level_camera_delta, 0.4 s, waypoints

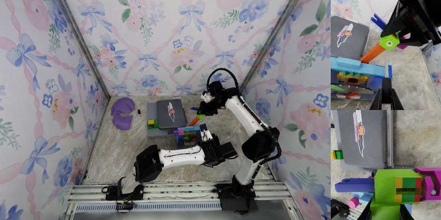R 215 674 507, -38 90 21, 93 37 8, 30. L 220 676 372, 6 38 92, 93 -36 9, 13. Camera 900, 0 78 62, 100 0 0

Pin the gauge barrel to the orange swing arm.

R500500499500500500487 L500497515500501500487
